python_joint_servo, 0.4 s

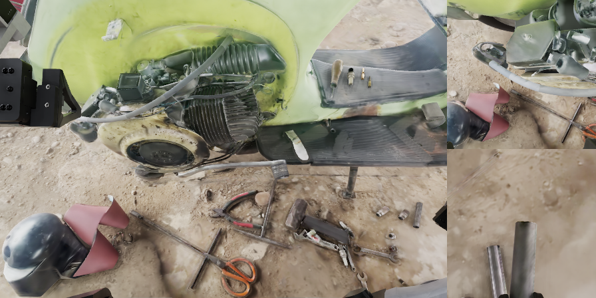R joints -68 140 69 15 -18 -20, 236 -641 80, 49 -37 -79, -66 -75 -6, 18. L joints 14 76 98 -85 7 11, 268 257 506, 45 0 -89, 1 -100 0, 92. Camera 55 0 755, 52 0 -86, 0 -100 0
right.servo_j([-1.183, 2.450, 1.211, 0.264, -0.318, -0.358])
right.gripper.move(0.018)
left.servo_j([0.237, 1.324, 1.711, -1.485, 0.118, 0.199])
left.gripper.move(0.092)

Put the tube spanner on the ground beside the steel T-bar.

right.servo_j([-1.194, 2.581, 1.316, 0.313, -0.313, -0.411])
right.gripper.move(0.002)
